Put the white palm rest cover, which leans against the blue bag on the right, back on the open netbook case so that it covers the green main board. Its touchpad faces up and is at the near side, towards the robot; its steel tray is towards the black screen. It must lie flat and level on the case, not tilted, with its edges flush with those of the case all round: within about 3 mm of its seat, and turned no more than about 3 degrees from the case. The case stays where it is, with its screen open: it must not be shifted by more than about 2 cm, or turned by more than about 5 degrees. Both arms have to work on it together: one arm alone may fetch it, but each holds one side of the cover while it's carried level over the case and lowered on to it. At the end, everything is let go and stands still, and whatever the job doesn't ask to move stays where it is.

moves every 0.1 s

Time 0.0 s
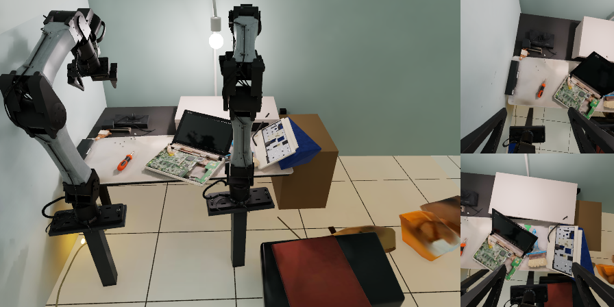C535 R508608518493588548599498517095 L398607494492588547598498521095

R513511497498504503460
R526522493496508506460
R541538484494514511460
R545542478495515514472
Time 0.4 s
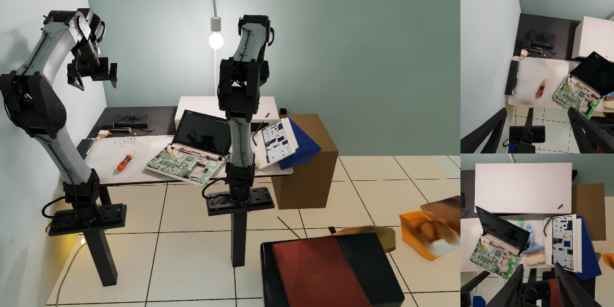C535 R519618515494591541600505502039 L398607494492588547598498521095

R541544472499516518482
R537543470503516519500
R530544466508518521500
R526543464512519521500
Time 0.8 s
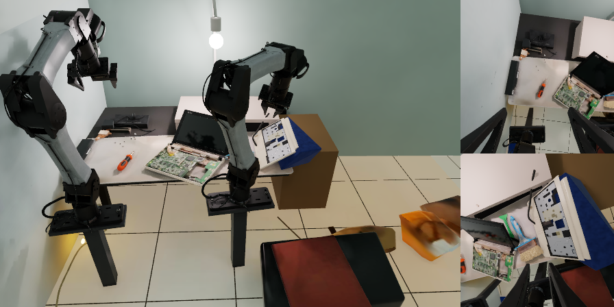C535 R536636501488591540593525472028 L398607494492588547598498521095

R518541463517522520500
R513539464521523519500
R505534469525524515500
R502529474528525512500
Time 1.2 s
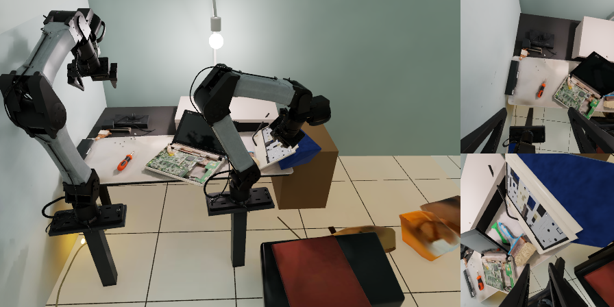C535 R542653485487581557570548447028 L398607494492588547598498521095

R498523481530526507500
R498519485530527503500
R497511493527523499500
R499505498523519496500
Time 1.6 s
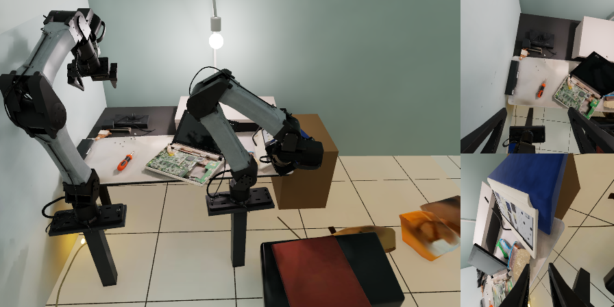C535 R542664477505566575546565440028 L398607494492588547598498521095

R500496504517510495500
R500491506512503496500
R500489507509499497500
R499491506507499498500
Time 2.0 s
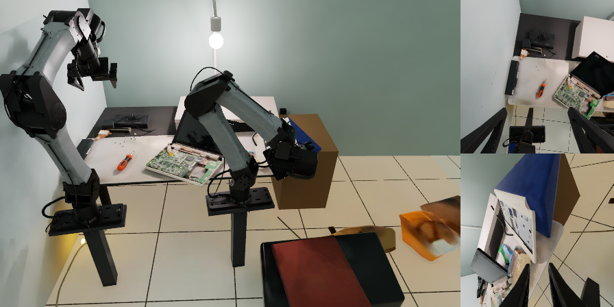C535 R543664477511560579545568443028 L398607494492588547598498521095

R498492506506500499500
R498492505506500500500
R497493504505500500500
R497496503503500501500
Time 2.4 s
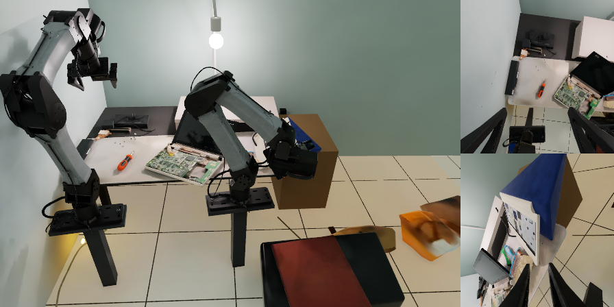C535 R543662478512556582547569445028 L398607494492588547598498521095

R497498502
R497499502
R498500501
hold
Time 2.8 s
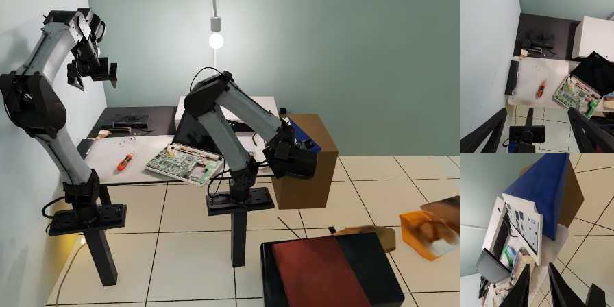C535 R542662478512555582547570446028 L398607494492588547598498521095

hold
hold
hold
R501504502506497501500
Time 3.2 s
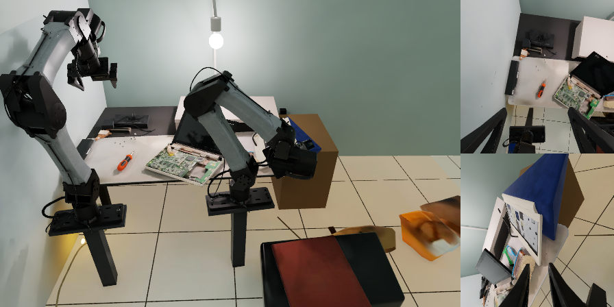C535 R542662478512555583546571446028 L398607494492588547598498521095

R502507505511494501500
R503509507516491500500
R506508508519490495500
R509506507520491490500
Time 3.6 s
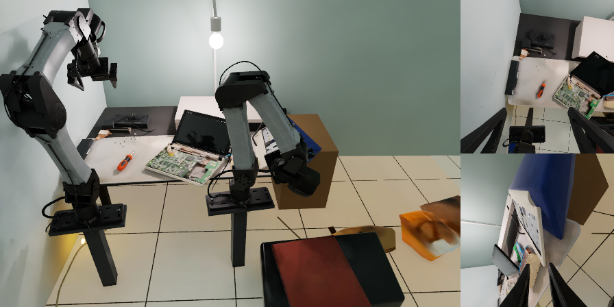C535 R540665481499541591540584463028 L398607494492588547598498521095

R512504507520491487500
R515504506520491486500
R514504507520491486500
R508503515516493488500
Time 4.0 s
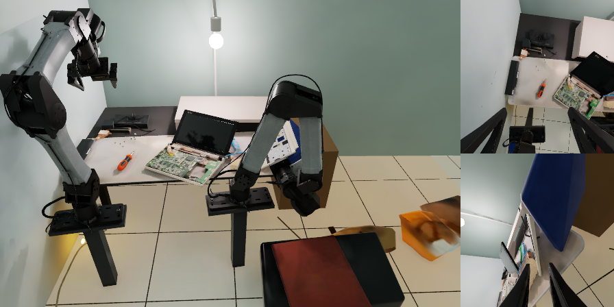C535 R544669483493521597545588485028 L398607494492588547598498521095

R501500524512495490500
R499497525507497492500
R501500521504500495500
R506500511502503497472
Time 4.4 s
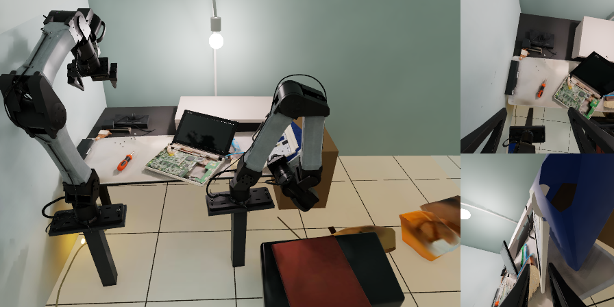C535 R542669490488514598551586494019 L398607494492588547598498521095

R508501505501503498472
R508502502501502499491
R507502501
R504499499500501502500
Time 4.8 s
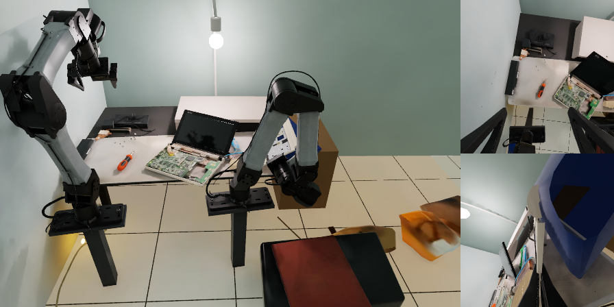C535 R542668492489513598553585495004 L398607494492588547598498521095

R502495498501500504500
R501490497502499507497
R499486496502499509497
R498484496502499509497
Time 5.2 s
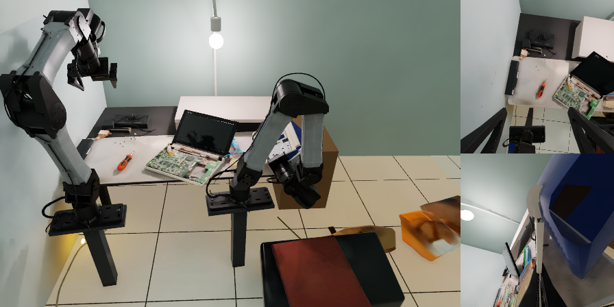C535 R542667491486512598549587496003 L398607494492588547598498521095

R498483497503499509497
R499488498502500507498
R498492498502500505498
R497494499501500504498
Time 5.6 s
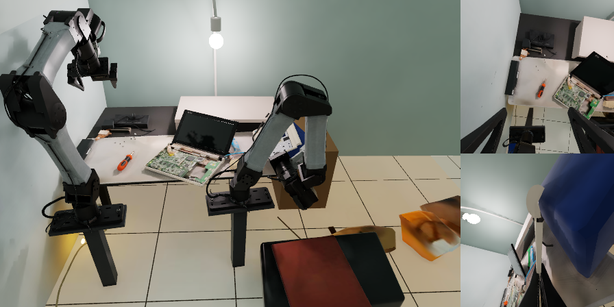C535 R542664491486510599545589498003 L398607494492588547598498521095

R498495499501500503498
R498496500
R498497500
R499498500
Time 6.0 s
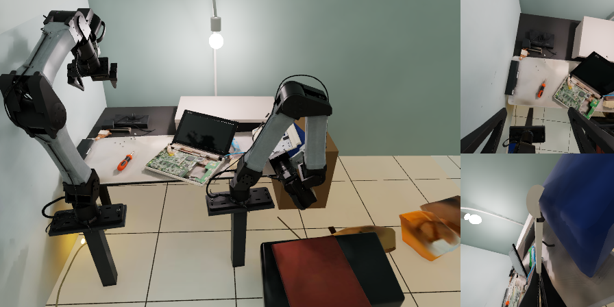C535 R542663490486509599544590498003 L398607494492588547598498521095

R499498500
hold
hold
hold
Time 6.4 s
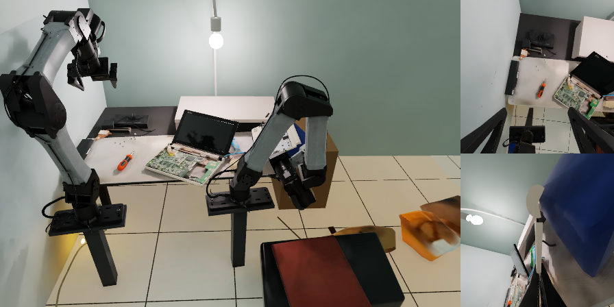C535 R542663490485509599543590498003 L398607494492588547598498521095

hold
hold
R498493499501499502498 L500500500500500500460
R496486499502498504498 L500500500500500500460
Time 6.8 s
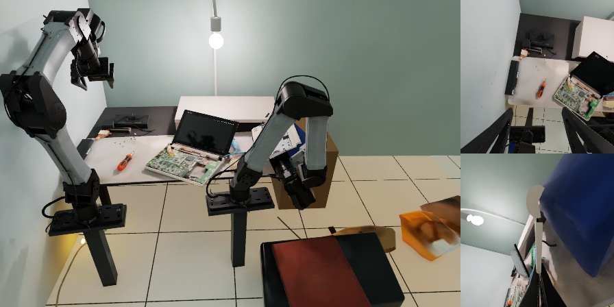C535 R542662490485508599543590499003 L398607494492588547598498521066

R498479499503499511498 L500500500500500500460
R499476499504499517498 L500500500500500500474
R503478500501501523498 L500500500500500500484
R505481501499502527498
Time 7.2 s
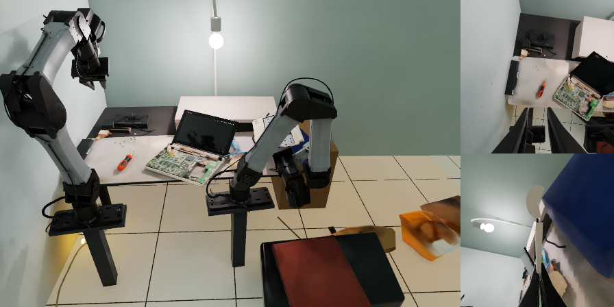C535 R543656490486503599528596501003 L398607494492588547598498521030

R499478503497502525498
R493475505496501523498
R486473506496500522498
R481475507496500524498
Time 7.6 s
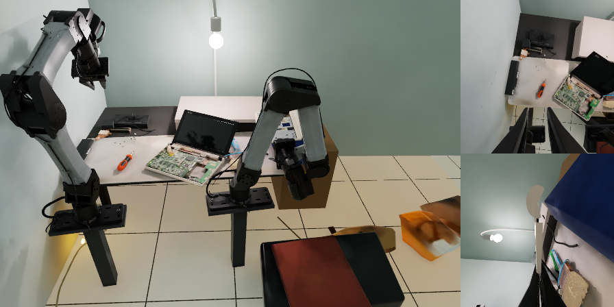C535 R543649491489505599512599497003 L398607494492588547598498521030

R479479507496499525498
R481481506497499524498
R483483506497499521498
R484484506498499521498
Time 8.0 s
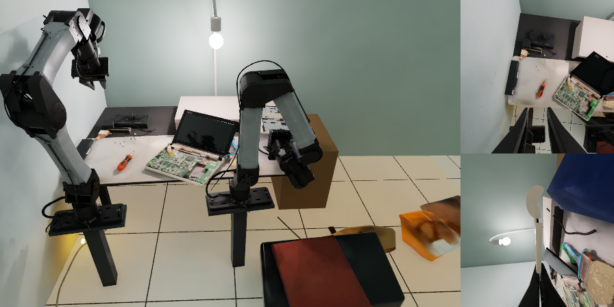C535 R537642493487506599493599493003 L398607494492588547598498521030

R483483506498499521498
R483484505498499522498
R477482506498497516498
R471479506499495510498
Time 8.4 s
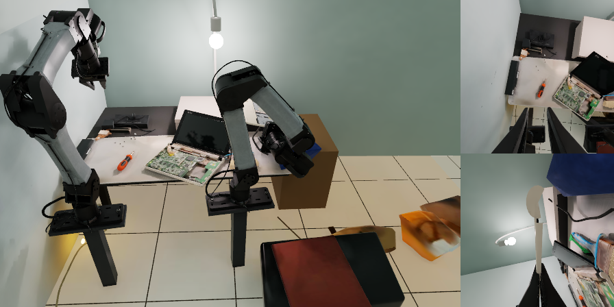C535 R531637494483507598480597489003 L398607494492588547598498521030

R455478507504486487498 L506508503496505498500
R443478508509479468498 L512517506492509497500
R442488506514473463498 L522530510487517493500
R448496504517471463498 L528539511483522491500
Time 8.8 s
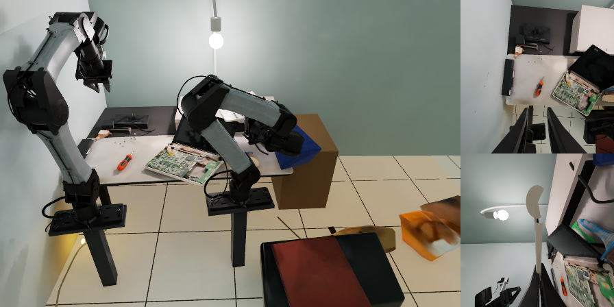C535 R512631496460509591510599495003 L401612497498592540599496512030

R460508503518473469498 L534545509481526487500
R467514502520474471498 L537545508481528484500
R465526493519469468498 L538544505483528480500
R460537484517463466498 L540541503484528478500
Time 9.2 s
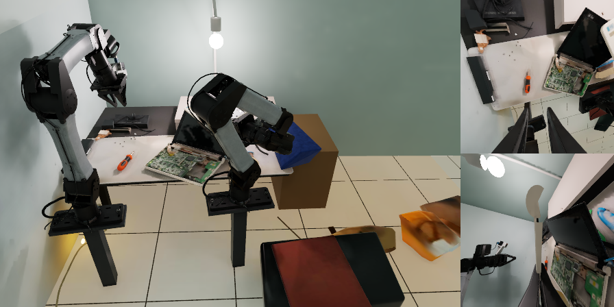C535 R499636495434509575529595514003 L411627499519597517598482489030

R459545471508458473498 L540538501486527474500
R457547459501454480498 L541535501487526472500
R475541463495463489498 L540532500488524468500
R488535467491471496498 L540530500489522466500
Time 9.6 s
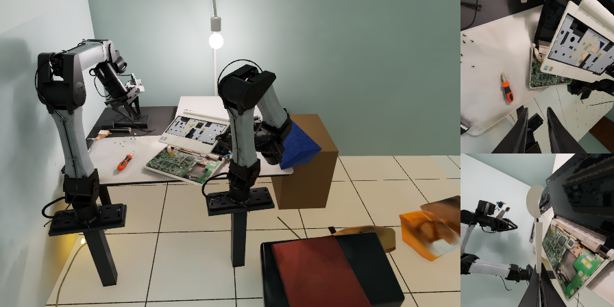C535 R489648486412519543531593522003 L422640500544590494585456472030

R502528476491482501498 L540528500491519463500
R508523482492488503498 L541527501493516461500
R511517490494493503498 L540529506495511466500
R511513494496495503498 L539532512498507471500
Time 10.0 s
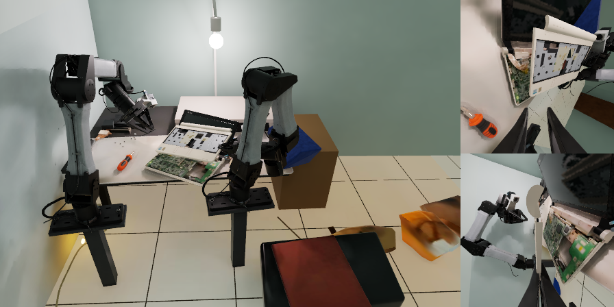C535 R492654483408516535522597514003 L432652502567571479563430467030

R507509495497496502498 L534528512500503479500
R504507495497497502498 L529523510501502485500
R500504494499496500498 L521510506501501490500
R499503494499496499498 L513502504500500492500
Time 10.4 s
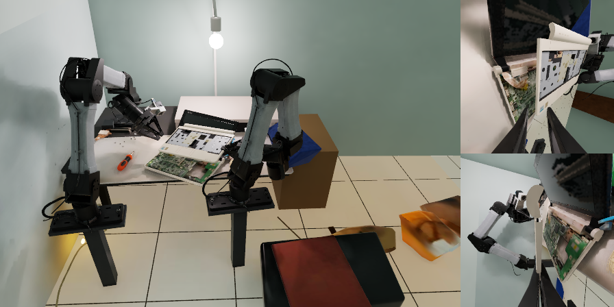C535 R494655483407514535519598511003 L439660505574564478555425464030

R498503494500496499498 L508499500498499494500
R498502493499496499498 L506499498497499495500
R497502493499496499498 L505499497497499495500
R497502493499496499498 L505499496496499496500
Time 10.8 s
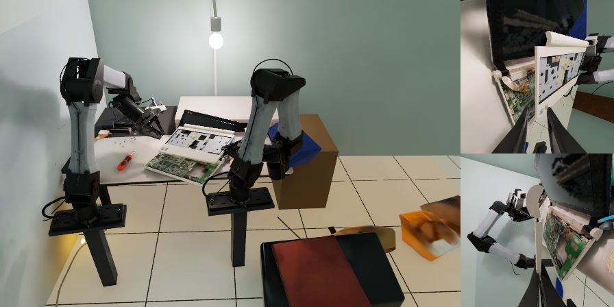C535 R494655483407514534519598511003 L440660506575562479553424463030

R497502495500496499498 L504500495496499496500
R498501496 L503500496497500498500
R499501498 L501500497
L500499498
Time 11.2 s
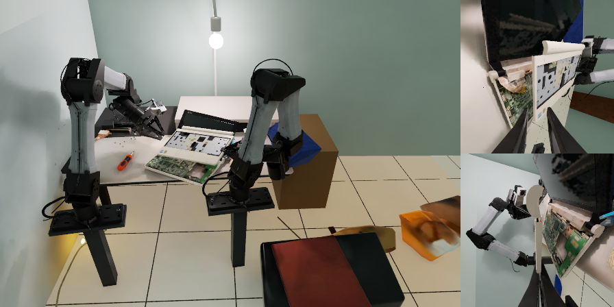C535 R494656482406515532519597511003 L440660506577560478551422465030

L500499498
hold
hold
hold
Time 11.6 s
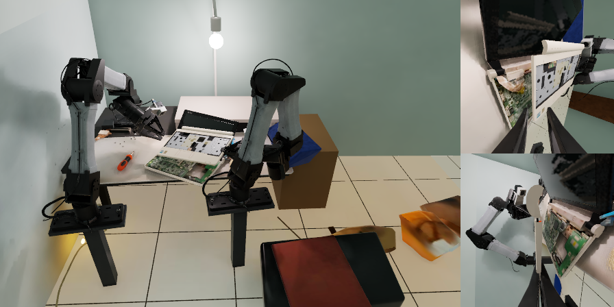C535 R494656482406515532520597512003 L440660505577560478551421466030

hold
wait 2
L504503501
L509507501
L514511501
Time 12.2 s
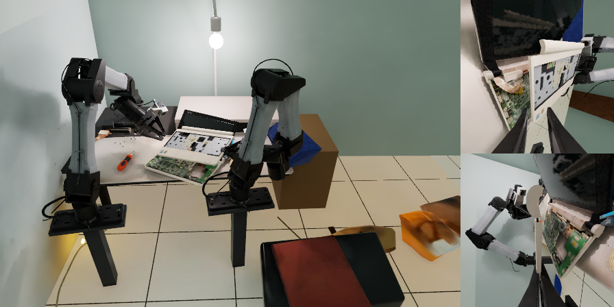C535 R494656482406515532519597512003 L442660505577560477551421465030

L515514501501499500500
L514515502
L512513504501497499500
L508509506501497499495
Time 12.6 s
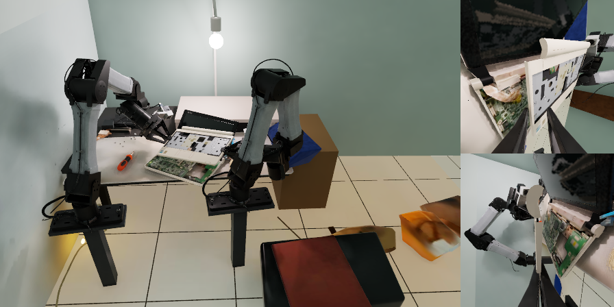C535 R494656482406515532519597512003 L446664504576560476551422464029

L504506505501497499495
L502504505501498499495
L501503503500498499495
L501503503500498499495
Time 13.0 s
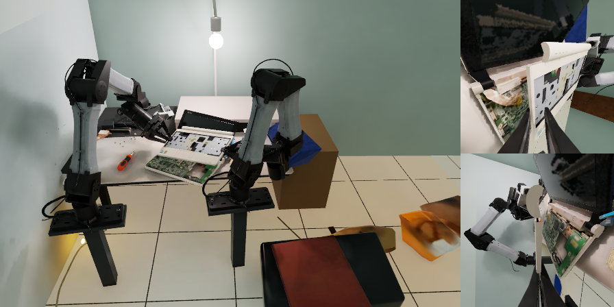C535 R494656482406515532519597512003 L447664505577560477551422464022

L500503503500498499495
L500502502500499500495
L500501501500499500495
L500500500499499500495
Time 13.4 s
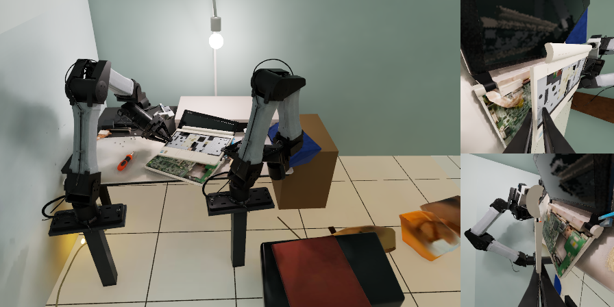C535 R494656482406515532520597512003 L447665505577560479551422464016

L500500500499500500495
L500499499499500500495
L500499499499500500495
L500499499499500500508
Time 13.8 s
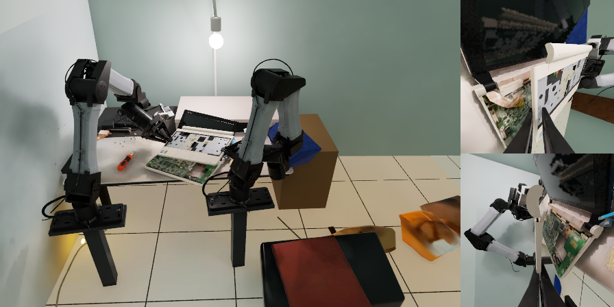C535 R494656482406515532520597512003 L447665505577560479551422464015

hold
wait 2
R499501499497501500508 L499499498
R500502499494502500500 L499500497498500501500
R500503500491503498500 L498500497497500503500
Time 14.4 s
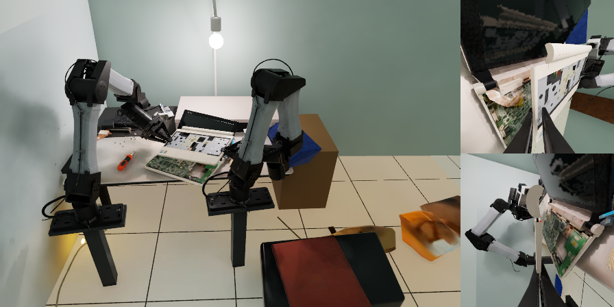C535 R494656482406515532519598510003 L447665505577560478551421466015

R500504500489504496500 L499499497497500503500
R501506501488505493500 L498498498498500504500
R501508502486507492500 L498497499499501505500
R501510502486507490500 L498496499500501506500
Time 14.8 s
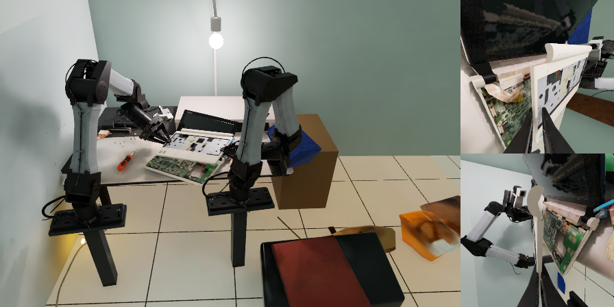C535 R493656481409524533525597500004 L446665503576560475554421471015

R502512502485508488500 L497496500501501506500
R502513503486507486508 L497496500501501506500
R503514503486507486500 L497495500501502506500
R503515503486506486500 L497494500502502506500
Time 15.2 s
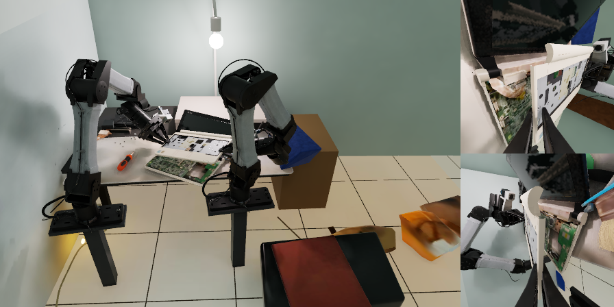C535 R492657481414538535536592489007 L445666503573563474558423474015

R504516503486506486508 L496494499502502506500
R504517502487506485500 L496495498502502505500
R505517502487506484500 L497494498502502505500
R506517502487506484508 L497493499502503505500
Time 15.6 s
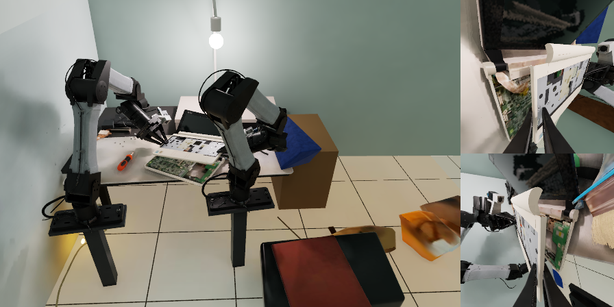C535 R491658481421551533547586480010 L443666503570566473562425476016

R507518503487506483500 L498492499502503504500
R508518503487507482500 L498493499502503504500
R509518504488507482508 L498494498502503503500
R510519504488508481500 L499495498502503503500
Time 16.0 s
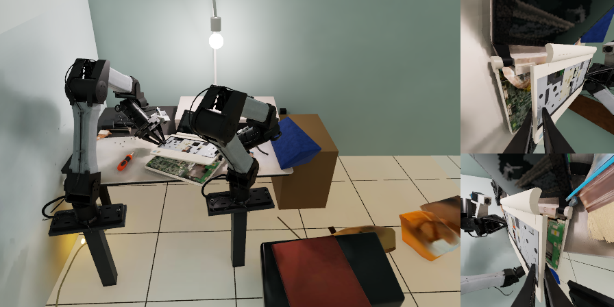C535 R489660481428562530556578473013 L441666502567569472565428477016

R511519505488509481500 L499495499502503502500
R511518507490509480508 L498495500503503501500
R511517509491510480500 L499496501503504501500
R507515511495509482500 L498497502504504499500
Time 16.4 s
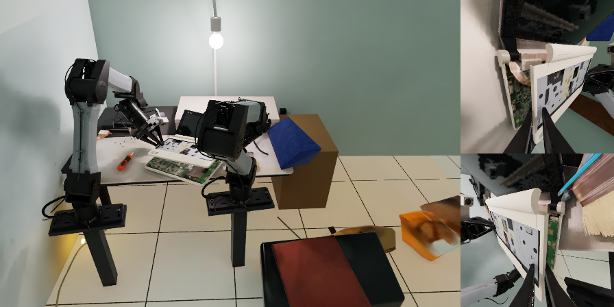C535 R488663480437574524566567466015 L439668502564571471568430478016

R503511515499508484500 L497499503505505498500
R499513512502507488508 L494501502505504498500
R496515510503505491500 L493504500504503498500
R496514507504504493500 L493504498503502498500
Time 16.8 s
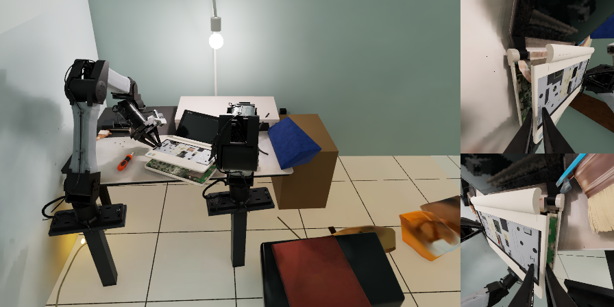C535 R485667479443580521571560464016 L436670502563572470568431475015

R496511508505502495500 L493505497
R498506510506501495500 L496502498501501498500
R500503511507500496500 L498501500
R502501512507500496500
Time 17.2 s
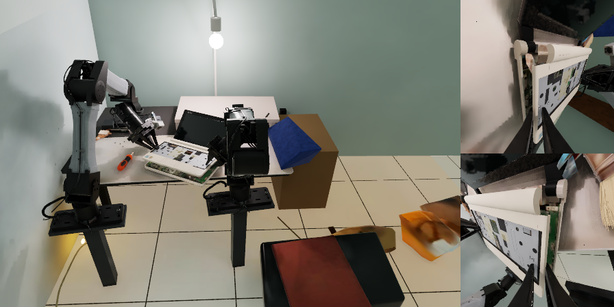C535 R483669477444581519572558463016 L434671501563571470567430476014

R502500512508500497500 L500498501
R503500512508500497500 L501497501502500498500
R503500512508500497500 L501497501
R503500513508500497500 L501497501
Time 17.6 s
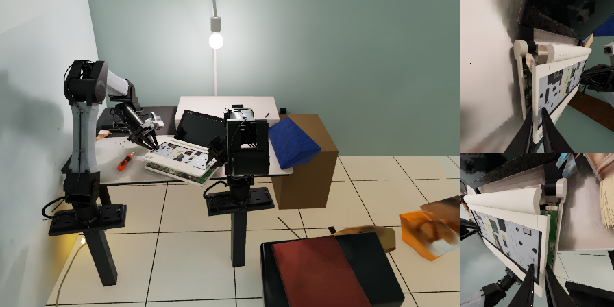C535 R483670477444581519572559463016 L434671501563571469567430476014

R503499513508500497500 L501497501
R502499511507500497500 L501497500
R502498510506500497500 L502497500
R502498509505500498500 L502497499
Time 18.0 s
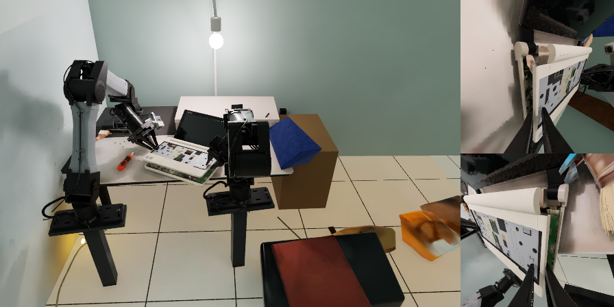C535 R483670478445581521574558466016 L434672501564571471567430475014

R501498508504501499500 L501497499
R501498506 L500497499
R501498505 L500497498
R500498505 L500497497
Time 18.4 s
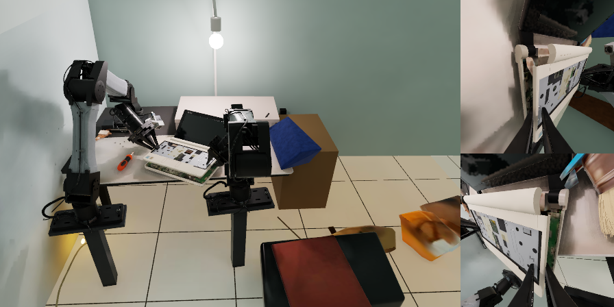C535 R483670479446581522574558467016 L434671502565571471566429474014

R500498504 L500497497
R500498504 L500497497
R500498504 L500497497
R500499503 L500497497
R500499503 L500498497
L500499497
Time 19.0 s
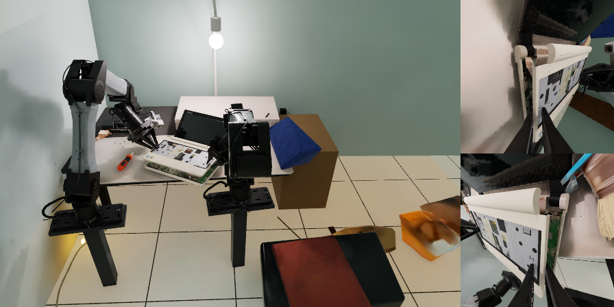C535 R483670479447581524574558467016 L434671502565571472566430474014

L500499497
L500500497
L500500497
hold
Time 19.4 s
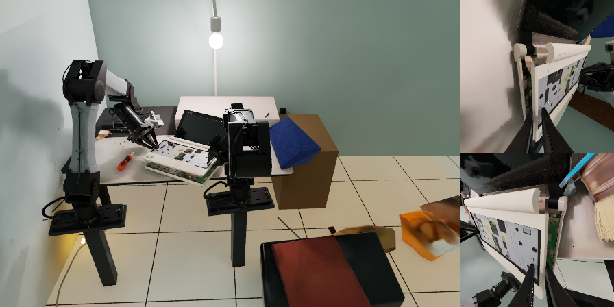C535 R484670480448582524575558467016 L434671501565571471566429475014

hold
hold
R498499499
R498500498498500500508 L500502499502501504500
R499502497498500498500 L500503499504501508500
